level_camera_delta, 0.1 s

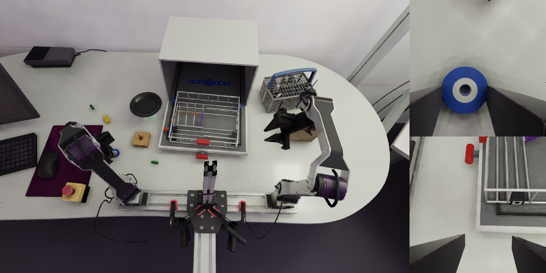R 248 726 404, -57 82 9, 10 -4 99, 41. L -415 902 406, 19 97 16, 62 1 -78, 39. Camera 920, 1 88 48, 100 -1 0

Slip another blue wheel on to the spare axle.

R500500500500500500501 L505477500500500500461
